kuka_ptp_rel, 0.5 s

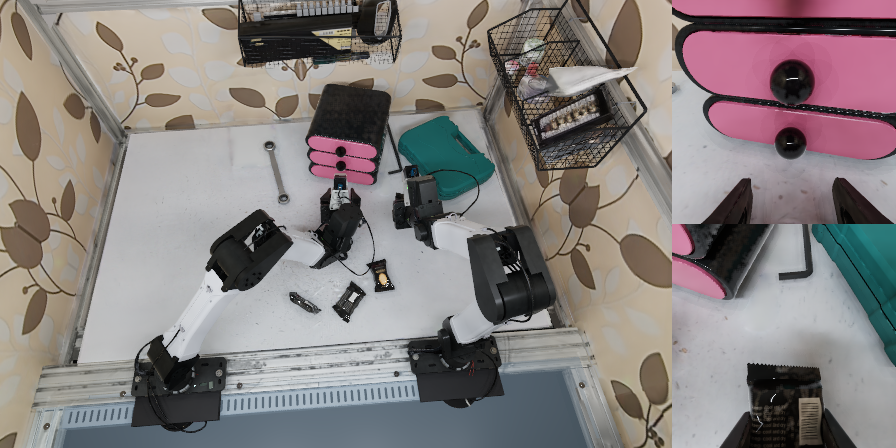R joints 11 86 35 4 5 4, 364 -250 64, 69 5 -73, 7 -100 0, 37. L joints -53 141 80 39 -46 -16, 438 -86 42, 96 -10 -25, -10 -99 0, 53. Camera -193 -37 969, 50 -3 -87, -8 -100 -1

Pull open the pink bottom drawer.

R: PTP_REL {A1 -0.14, A2 0.10, A3 0.08, A4 0.28, A5 -0.03, A6 -0.07}
R: GRIP(33.0)
L: PTP_REL {A1 0.03, A2 0.17, A3 0.38, A4 -0.23, A5 -0.01, A6 -0.09}
L: GRIP(51.8)
